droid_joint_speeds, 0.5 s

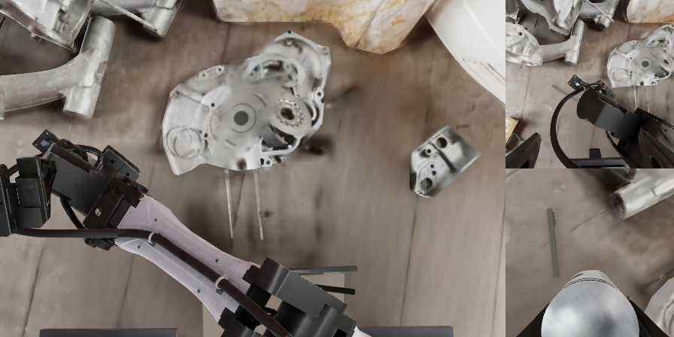R joints 59 138 109 -32 4 8, 306 263 124, 30 39 -87, 77 -64 -2, 64. L joints 12 78 99 -85 7 10, 276 266 413, 46 -3 -89, -1 -100 3, 92. Camera 208 15 876, 15 -2 -99, 0 -100 2

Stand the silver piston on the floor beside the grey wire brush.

[0.01, 0.14, -0.03, 0.17, 0.01, 0.00, 0.75, 0.00, 0.00, 0.00, 0.00, 0.00, -0.01, 0.00]
